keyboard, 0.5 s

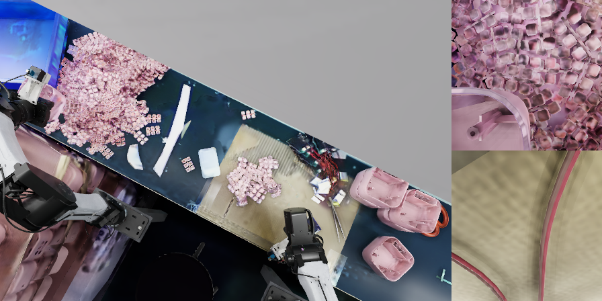R 244 1000 -40, 34 92 21, -53 0 85, 53. L -508 865 317, 13 87 48, 92 8 -38, 3. Camera 1014, 0 98 21, 100 0 0

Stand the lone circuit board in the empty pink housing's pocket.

R> r19 s2 x3 L> d58 r1 s16 e2 x3
